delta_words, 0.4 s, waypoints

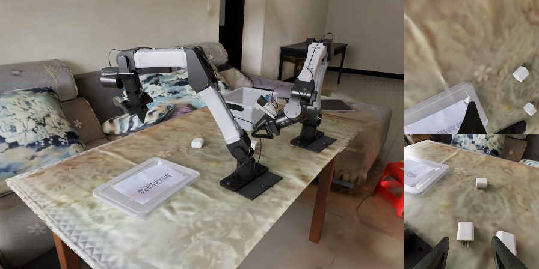R 203 439 1073, -84 49 24, 25 -6 97, 60. L -224 395 1069, 9 95 30, 81 -25 53, 0. Camera 553, 0 39 92, 100 0 0

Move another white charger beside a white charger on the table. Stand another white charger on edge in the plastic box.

R right 6 down 18 near 2 tipaway 1 tipleft 3 open 1 L left 10 up 6 near 10 tipaway 1 ccw 5 tipright 1
